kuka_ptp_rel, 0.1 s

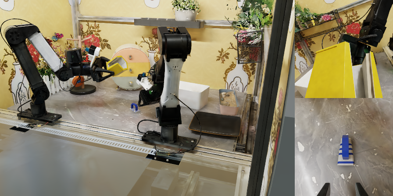R joints 27 74 23 0 -26 -23, 227 -107 59, 30 64 -70, 88 -48 -6, 34. L joints -40 74 14 66 40 15, 182 17 225, 18 -98 7, -93 -19 -33, 68. Camera -887 -568 528, 87 34 -34, 37 -93 0

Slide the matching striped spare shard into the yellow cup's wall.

R: PTP_REL {A1 0.44, A2 0.57, A3 -0.37, A4 1.18, A5 0.28, A6 0.27}
R: GRIP(34.5)
L: GRIP(57.5)
